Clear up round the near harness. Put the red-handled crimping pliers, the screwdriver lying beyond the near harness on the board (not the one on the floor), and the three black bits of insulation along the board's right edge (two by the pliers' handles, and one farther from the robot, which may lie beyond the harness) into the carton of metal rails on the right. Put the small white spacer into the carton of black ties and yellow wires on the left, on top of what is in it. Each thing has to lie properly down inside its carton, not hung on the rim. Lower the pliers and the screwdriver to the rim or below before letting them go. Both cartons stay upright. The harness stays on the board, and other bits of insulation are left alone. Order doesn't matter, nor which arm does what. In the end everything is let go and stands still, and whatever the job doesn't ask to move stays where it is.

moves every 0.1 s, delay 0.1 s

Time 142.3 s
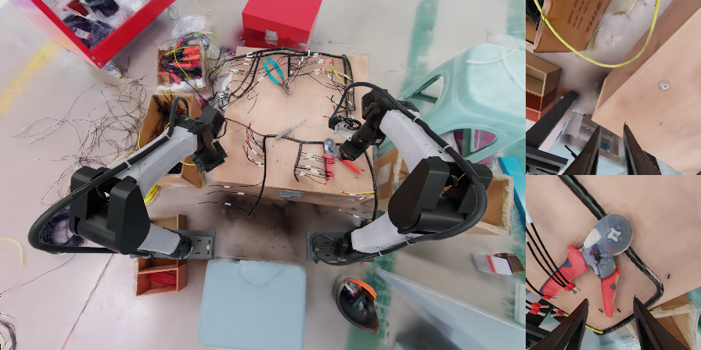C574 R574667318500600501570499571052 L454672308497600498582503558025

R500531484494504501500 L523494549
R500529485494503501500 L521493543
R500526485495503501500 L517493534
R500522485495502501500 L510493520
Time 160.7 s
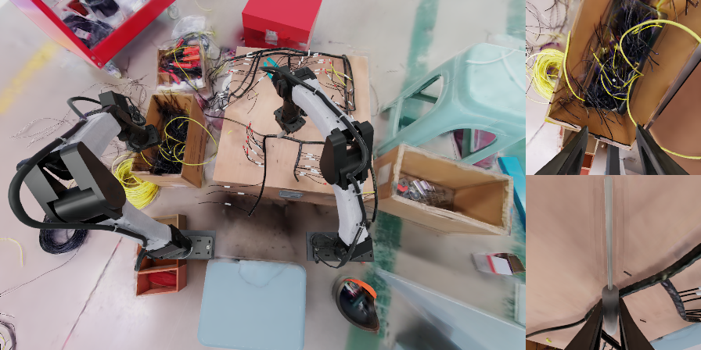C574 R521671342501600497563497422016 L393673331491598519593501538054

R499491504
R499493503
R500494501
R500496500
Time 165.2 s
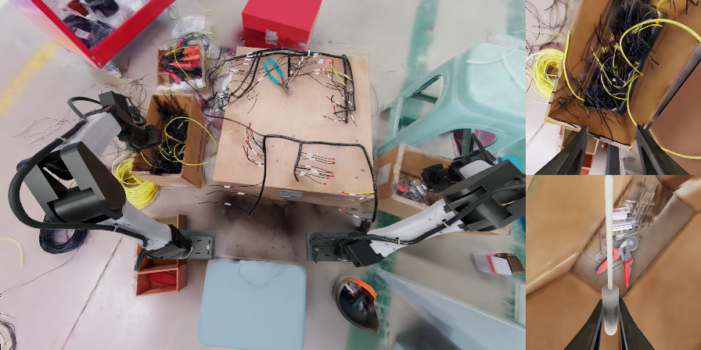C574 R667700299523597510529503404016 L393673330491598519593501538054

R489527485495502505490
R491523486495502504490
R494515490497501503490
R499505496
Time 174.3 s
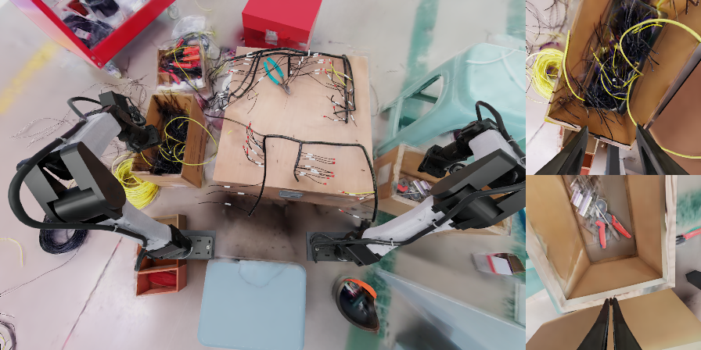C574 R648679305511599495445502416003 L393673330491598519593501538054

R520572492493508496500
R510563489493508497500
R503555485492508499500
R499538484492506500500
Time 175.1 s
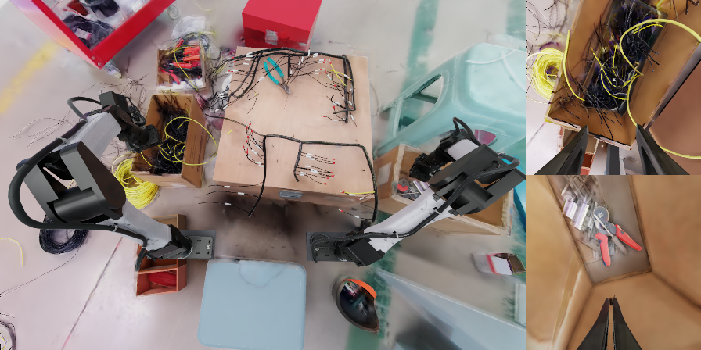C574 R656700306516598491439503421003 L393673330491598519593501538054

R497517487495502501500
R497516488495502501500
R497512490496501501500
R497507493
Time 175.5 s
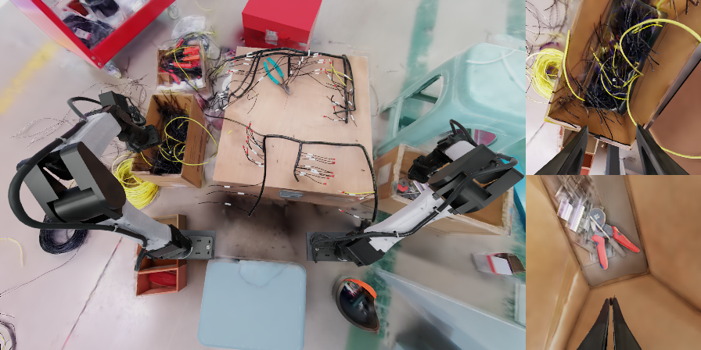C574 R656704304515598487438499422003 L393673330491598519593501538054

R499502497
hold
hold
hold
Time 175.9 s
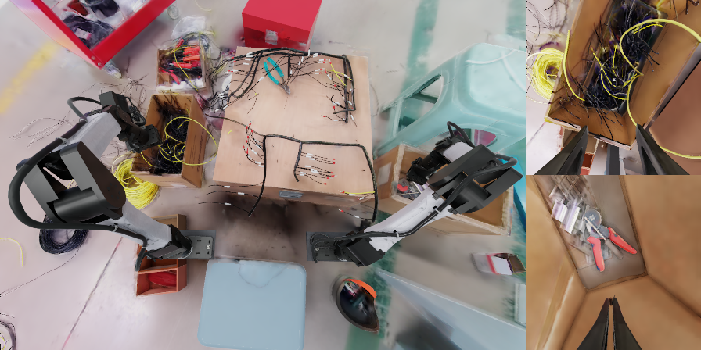C574 R656705303515598486438499422003 L393673330491598519593501538054

R500499500500500500518
R500499500500500500518
R497485500501498501510
R494471500501496502500
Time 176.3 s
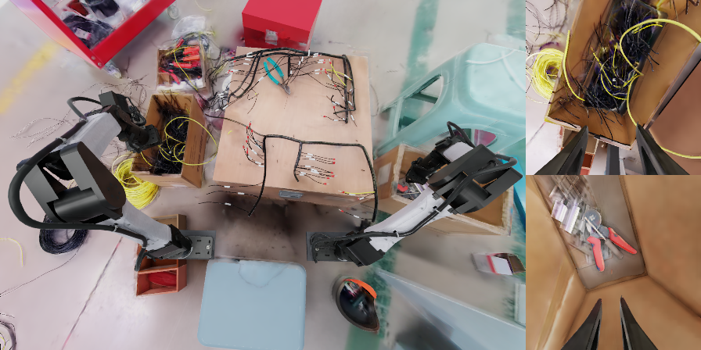C574 R656705303515598486438498422020 L393673330491598519593501538054

R491446502502493503500
R491420508506490502500
R487406515510487500500
R482404520512486499500
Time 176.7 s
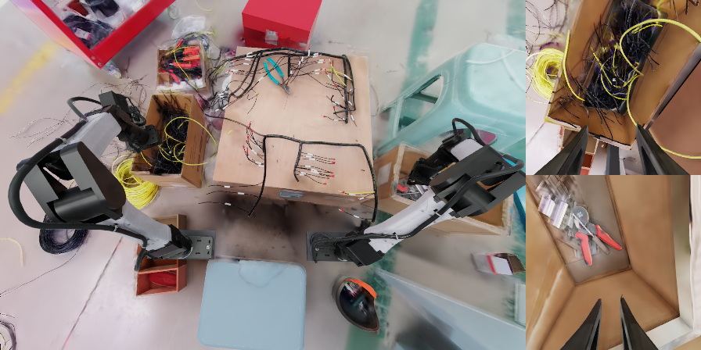C574 R650693299508598482441490420020 L393673330491598519593501538054

R463419520511484501500
R447433521511483503500
R428454520510482504500
R418471516508483506500
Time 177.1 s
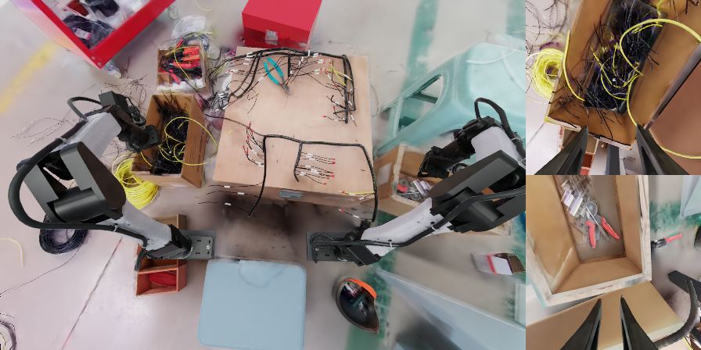C574 R636669301508599490454495411020 L393673330491598519593501538054

R414484512507485507500
R414489511507487507500
R422497511508489506500
R428504511508491505500
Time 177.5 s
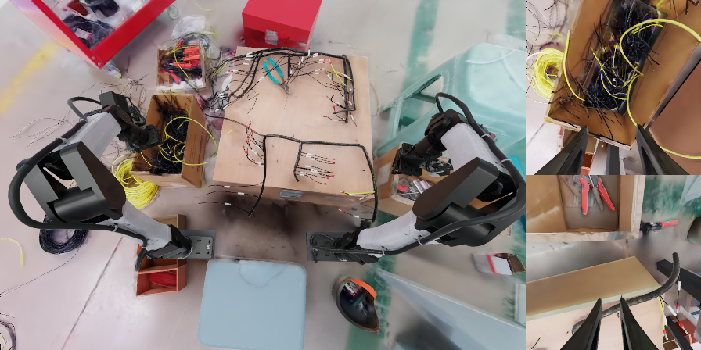C574 R610668303503600493470494405020 L393673330491598519593501538054

R444509508507494505500
R456510506505496505500
R474503506505498504500
R484496506505499503500
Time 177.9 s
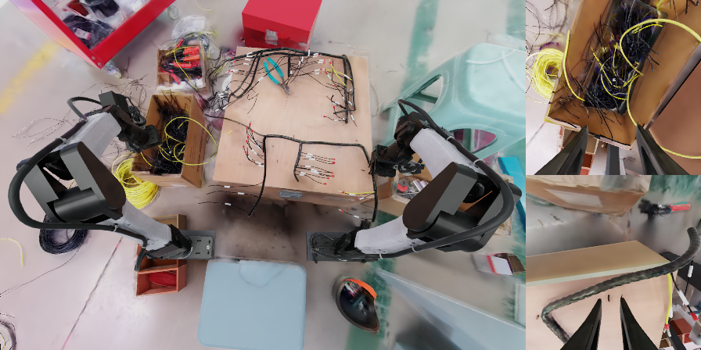C574 R596674303500600494476495403020 L393673330491598519593501538054

R490492506505499502500
R491491506505499501500
R491491506505498501500
R491490506505498501500
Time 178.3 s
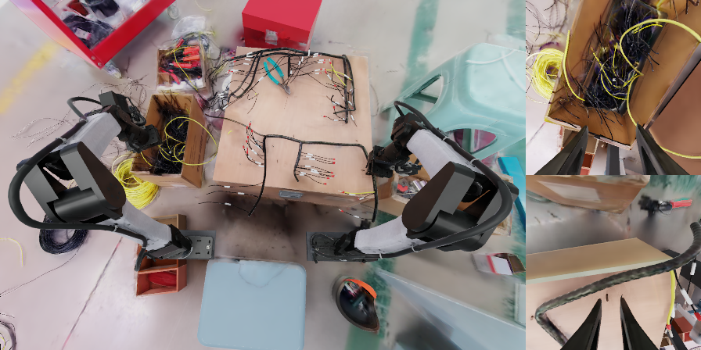C574 R596674303500600495476495403020 L393673330491598519593501538054

R493492506504498501500
R496495504503499501500
R498499502
R499499501
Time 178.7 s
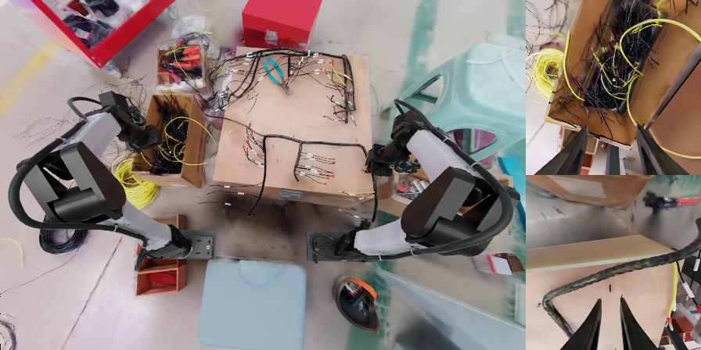C574 R594672305499600499477499403020 L393673330491598519593501538054

hold
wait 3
R500506500
R501511501
R500515500
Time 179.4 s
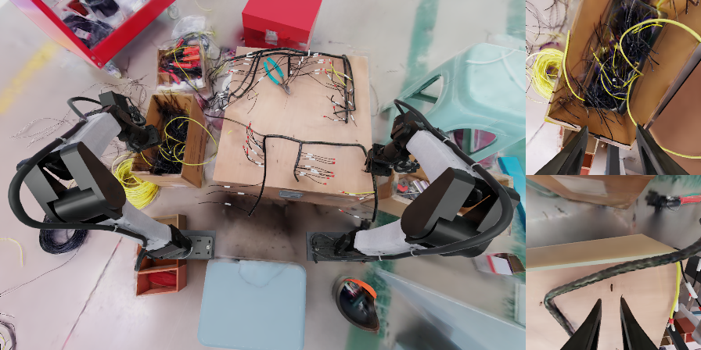C574 R594673305500600501477501403020 L393673330491598519593501538054

R500518499
R499519497497500501500
R499519496496500501500
R498515495496500502500
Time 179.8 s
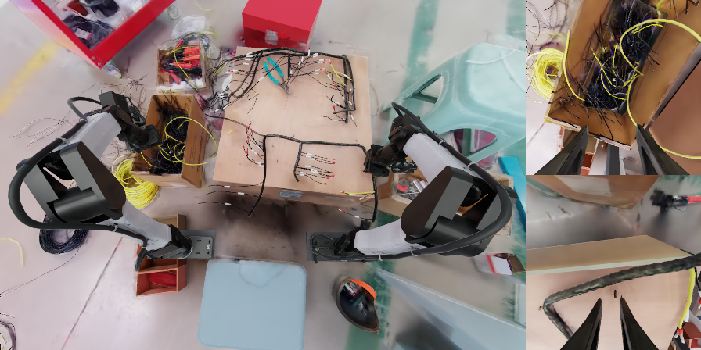C574 R594675306500600503477503403020 L393673330491598519593501538054

R499512496496500501500
R499510497496500501500
R499509497496500501500
R500509497497500501500
R500509497497500501500
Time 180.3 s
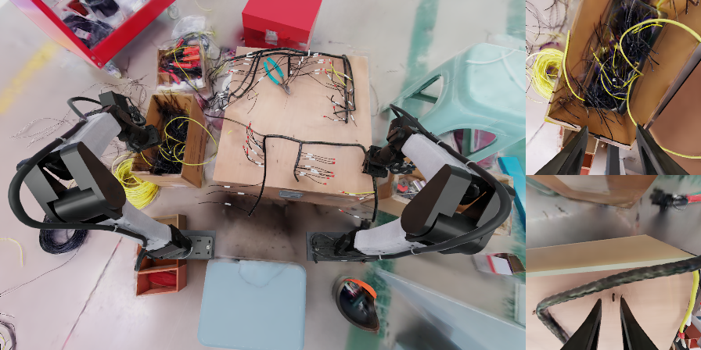C574 R594677305500600501477501403020 L393673330491598519593501538054

R500507498
R500504498
R501503499
R501503499
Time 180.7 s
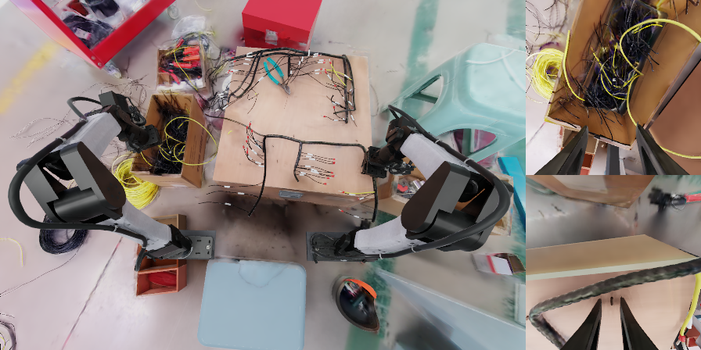C574 R594678305499600500477500403020 L393673330491598519593501538054

R500502499499500500495
R500501500499500500495
R500501500499500500494
R500501501499500500494
R500495501499500500495
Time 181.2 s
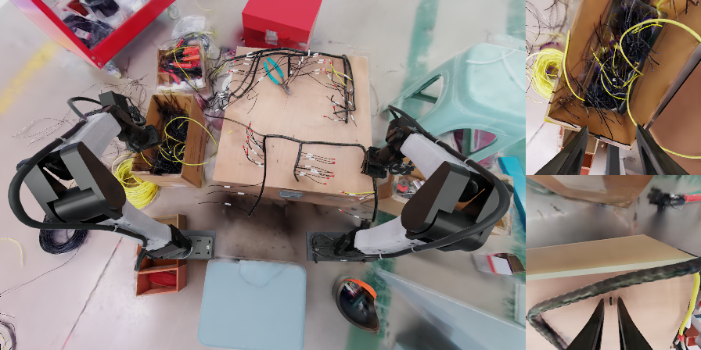C574 R594678305499600500477500403013 L393673330491598519593501538054

R500488501499500500495
R501481503500500500495
R503474507502500499495
R505476511505500498500
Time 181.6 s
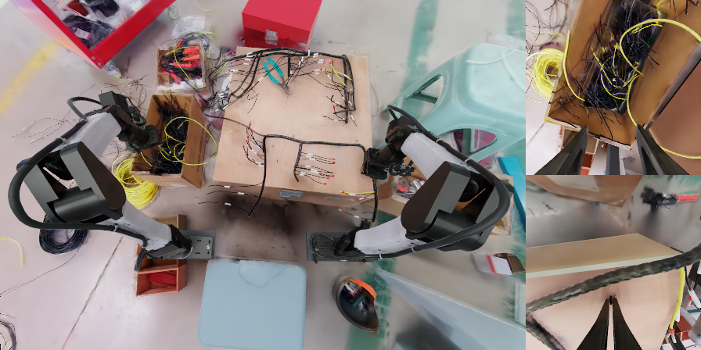C574 R593677303497600495478495403003 L393673330491598519593501538054

R505481512506500498500
R505484511506500498500
R504485511505500498507
R504485510505501498500
R504485510505501498500
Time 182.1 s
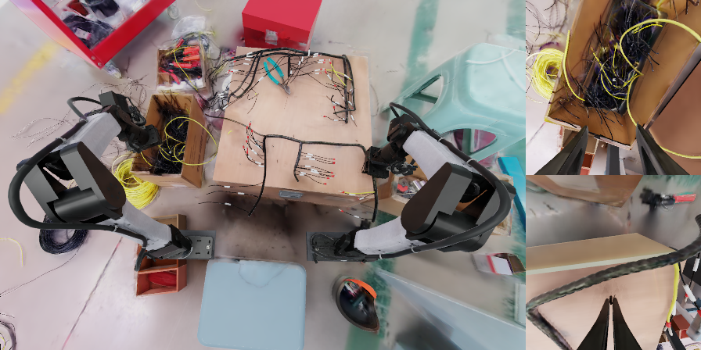C574 R593674303498600496478495403003 L393673330491598519593501538054

R504488508504500498500
R502492505
R501497502
hold
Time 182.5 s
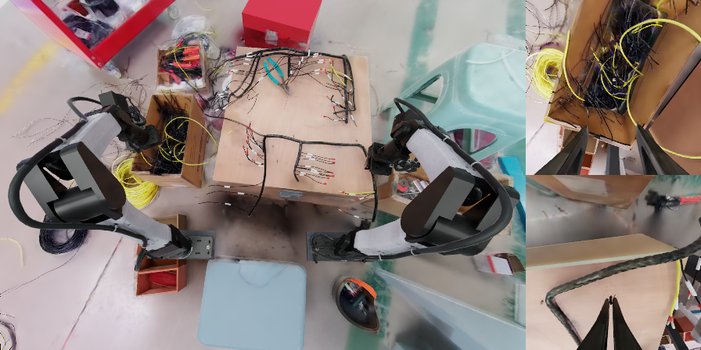C574 R594671305499600499477499403003 L393673330491598519593501538054

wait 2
R514501499500502499500
R527501499500504498500
R549504497498507497500
R567508494496509496500
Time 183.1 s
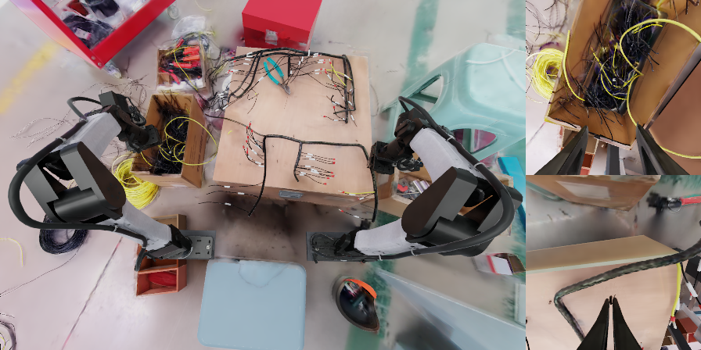C574 R600669307501600502473503404003 L393673330491598519593501538054

R576515491494509496500
R577517489493509496500
R577517489493508495500
R577516489493508495500
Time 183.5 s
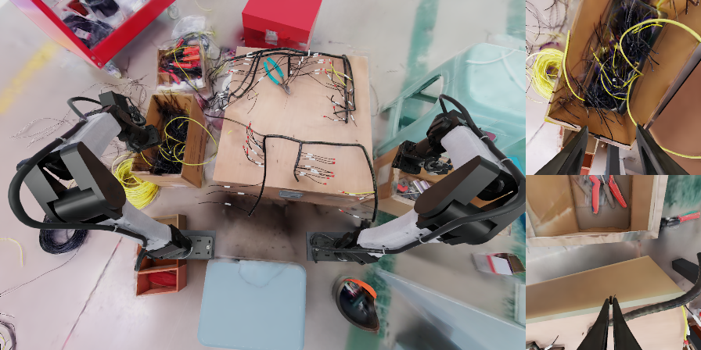C574 R625671307506600500460503409003 L393673330491598519593501538054

R574526488492509495500
R570535487492511495500
R554551486492511496500
R541561486492511497500
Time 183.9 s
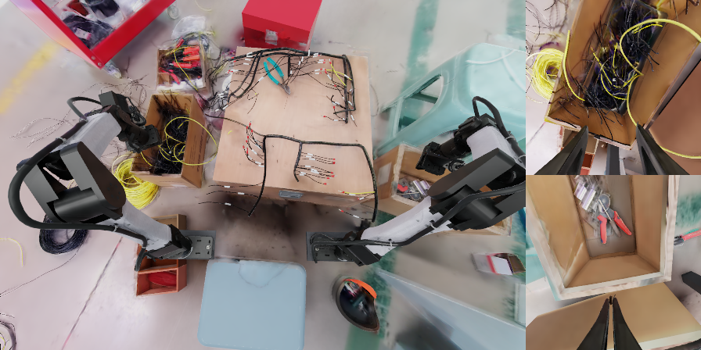C574 R645676306511599496451502413003 L393673330491598519593501538054

R527568487493511497500
R518571487493512497500
R510561485493511499500
R504553482493509500500
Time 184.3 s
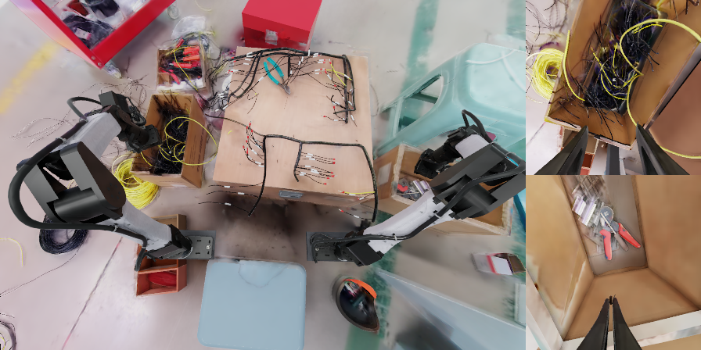C574 R655693307516599493443503418003 L393673330491598519593501538054

R502537483494507500500
R501525483495505501500
R498520483495503502500
R498520483495503502500
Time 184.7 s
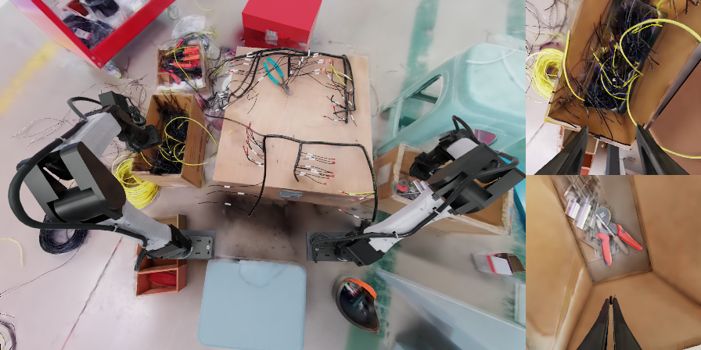C574 R656699307517598491439503421003 L393673330491598519593501538054

R498520483495502502500
R498520483495502502500
R496519484495502503500
R496514488496501503500
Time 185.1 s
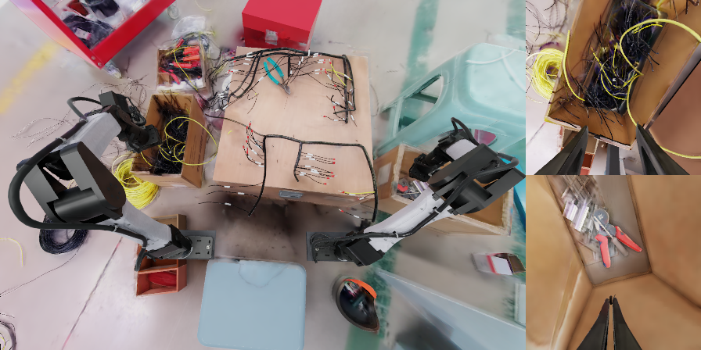C574 R656703304516598488438501422003 L393673330491598519593501538054

R497506494
R499501498
hold
hold
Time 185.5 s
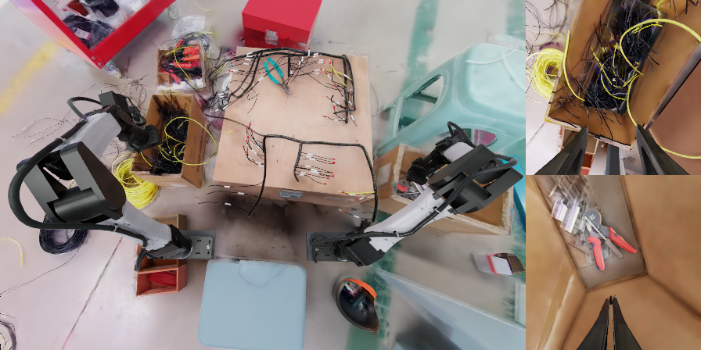C574 R656704303515598487437499422003 L393673330491598519593501538054

hold
R500499500500500500518
R500498500500500500518
R498485501500500500510
R496472503501500501500
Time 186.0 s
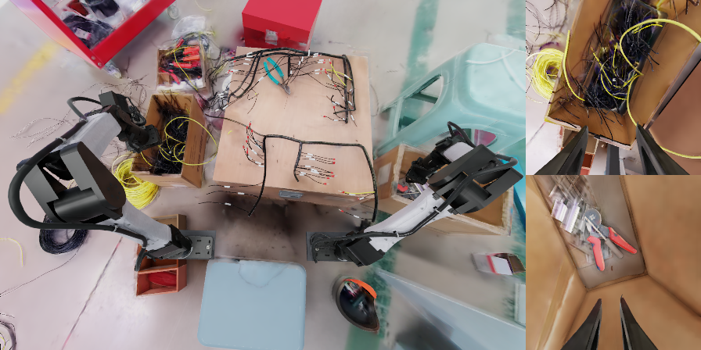C574 R655704302514598486437498422020 L393673330491598519593501538054

R494447508503499501500
R497423516507499499500
R495406529511499496500
R492402538514499495500
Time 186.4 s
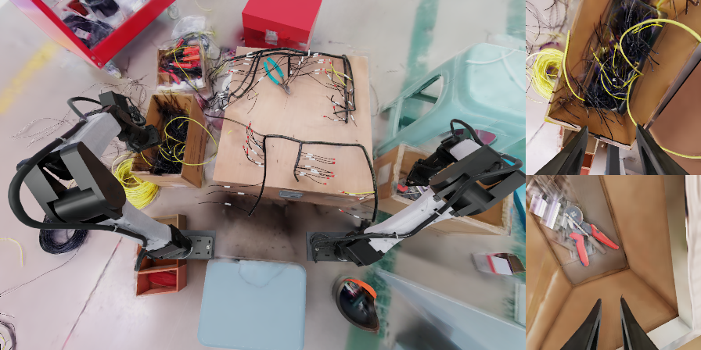C574 R650691298506598480438488423020 L393673330491598519593501538054

R473416544514499497500
R457431549513498499500
R442450551512499501500
R436462553512500501500
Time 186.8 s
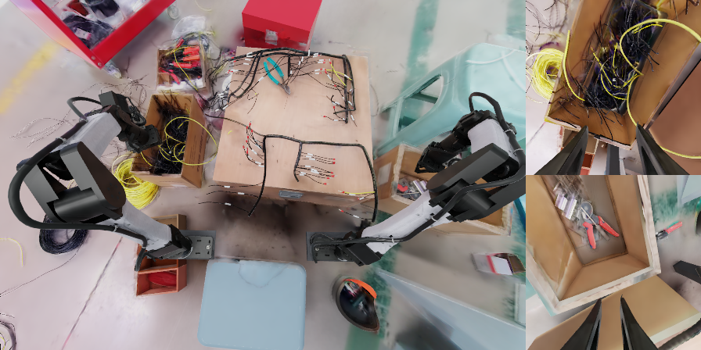C574 R640673306506599484440491421020 L393673330491598519593501538054

R432471551512501501495
R428478547511502502495
R425484543509502504500
R424488541508503505500
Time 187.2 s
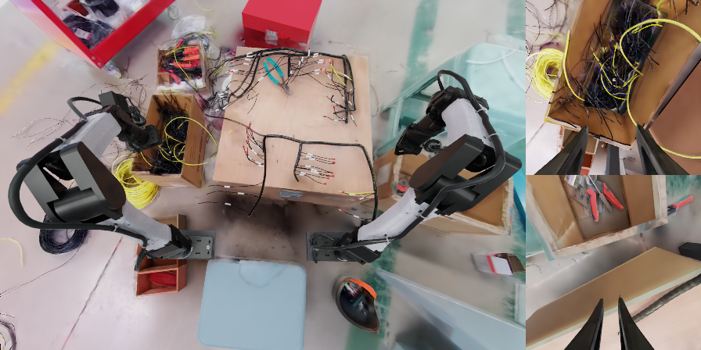C574 R617668323505599491443496418016 L393673330491598519593501538054

R430496538508503505500
R435504535508503505500
R450509526507503505500
R461514518504503505500
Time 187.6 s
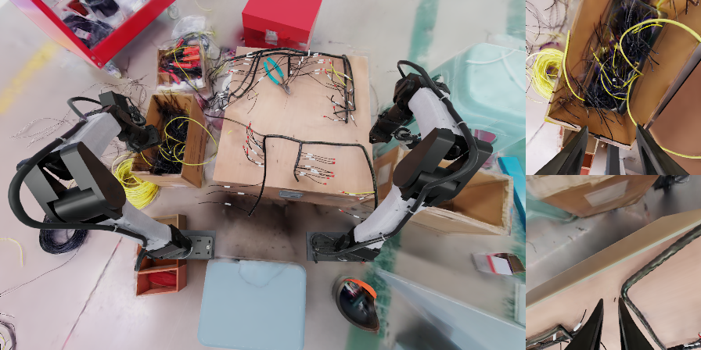C574 R599669332503600496443499418016 L393673330491598519593501538054

R475510510502503504500
R484507506501502504500
R487504503501500503500
R489502504501500503500
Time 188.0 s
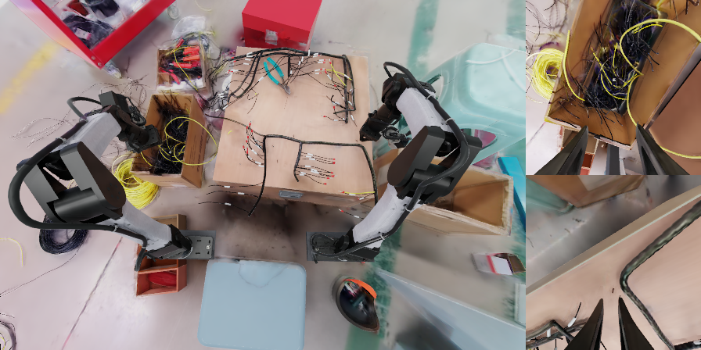C574 R594671335502600498440500420016 L393673330491598519593501538054

R489502504501499503500
R489501504501499503500
R490501504
R493501503
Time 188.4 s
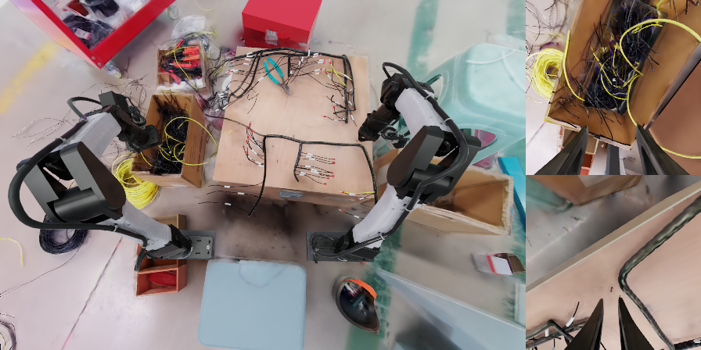C574 R593671335501600498440499420016 L393673330491598519593501538054

R497500502
hold
hold
hold
